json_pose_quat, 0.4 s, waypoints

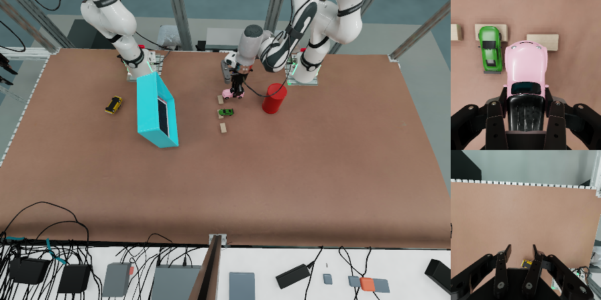R 309 -921 301, 0 0 -100, -100 -2 0, 55. L 215 71 102, 6 -18 -98, -98 -21 -2, 46. Camera 840 28 931, -32 0 -95, -2 100 1
{"right": {"position": [0.309, -0.921, 0.301], "rotation": [0.000, 0.716, -0.698, -0.001], "gripper": 0.055}, "left": {"position": [0.215, 0.071, 0.102], "rotation": [0.049, 0.773, -0.628, 0.080], "gripper": 0.046}}

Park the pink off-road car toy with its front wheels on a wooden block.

{"right": {"gripper": 0.054}, "left": {"position": [0.190, 0.040, 0.064], "rotation": [0.062, 0.769, -0.631, 0.075], "gripper": 0.006}}
